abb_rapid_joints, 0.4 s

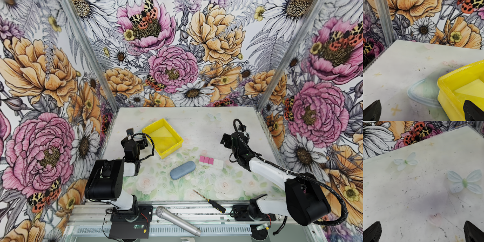R joints 20 75 34 7 22 27, 369 -241 138, 86 -10 -51, -22 -96 -19, 93. L joints 1 89 20 54 -10 -4, 391 338 122, 95 18 -25, 19 -98 2, 93. Camera -138 61 902, 64 0 -77, -1 -100 0
T_ROB_R: MoveAbsJ [20.0,75.4,34.4,7.1,22.0,27.2], vmax, fine, tool0;
T_ROB_R: g_MoveTo 93.2;
T_ROB_L: MoveAbsJ [0.9,88.9,20.1,53.9,-9.7,-3.5], vmax, fine, tool0;
T_ROB_L: g_MoveTo 93.2;

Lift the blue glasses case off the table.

T_ROB_R: MoveAbsJ [38.7,88.5,60.5,-41.0,20.1,74.7], vmax, fine, tool0;
